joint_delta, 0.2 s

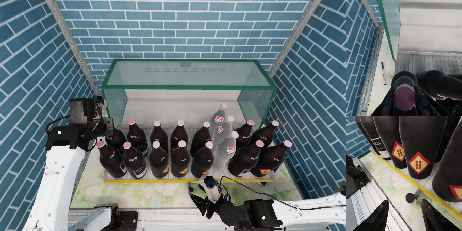R joints 92 47 18 -5 34 35, 88 -45 138, 55 69 -46, 70 -69 -20, 55. L joints 4 67 78 -57 0 0, 311 328 300, 69 5 -72, 7 -100 0, 31. Camera -61 61 798, 65 -2 -76, -1 -100 1

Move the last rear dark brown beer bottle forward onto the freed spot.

R500500500500500500501 L501505475462502499469
